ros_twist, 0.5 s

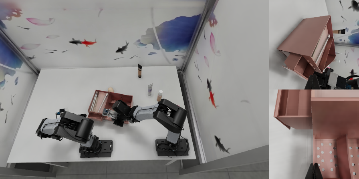R 163 135 39, 13 62 -77, 98 -20 0, 3. L 154 292 134, 71 -51 -48, 31 -38 87, 2. Camera -191 -20 990, 52 1 -85, -2 -100 -2

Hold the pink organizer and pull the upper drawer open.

right_twist: {linear: {x: 0.000, y: 0.000, z: 0.000}, angular: {x: 0.00, y: 0.00, z: 0.00}}
right_gripper: {position: 0.000}
left_twist: {linear: {x: 0.012, y: -0.039, z: -0.003}, angular: {x: 0.36, y: 0.57, z: -0.03}}
left_gripper: {position: 0.000}
